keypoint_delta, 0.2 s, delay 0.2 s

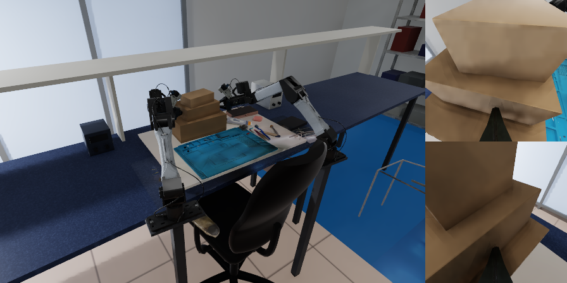R 25 612 1444, -95 29 14, 14 -1 99, 0. L -174 599 1306, 59 40 70, 77 -2 -64, 0. Camera 745, 0 51 86, 100 0 0

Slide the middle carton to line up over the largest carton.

R505498490500504492499504492 L490505498495503503495503502
